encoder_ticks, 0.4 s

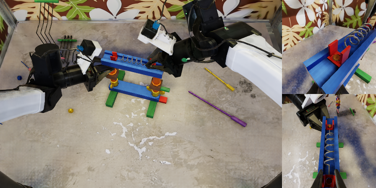R joints 24 100 86 -38 -36 -37, 366 -25 215, 19 73 -66, 96 -27 -1, 19. L joints -11 99 45 31 47 17, 399 103 152, 47 -84 -26, -87 -49 0, 22. Camera -6 -5 720, 48 1 -88, 1 -100 -1
2327,3191,3031,1613,1642,1623,19,1924,3180,2565,2406,2581,2243,22

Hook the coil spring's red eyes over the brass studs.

2310,3173,3018,1568,1679,1622,0,1940,3183,2562,2396,2531,2232,0
